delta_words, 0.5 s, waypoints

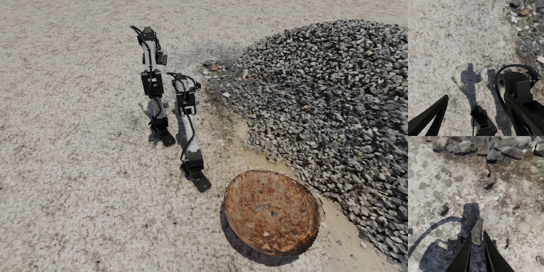R -77 1050 1241, 40 86 33, 62 1 -78, 18. L -280 772 1251, 3 88 48, 100 0 -6, 92. Camera 1087, 0 75 66, 100 0 0

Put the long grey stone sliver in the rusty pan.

R left 1 up 44 away 4 tipaway 4 close 5
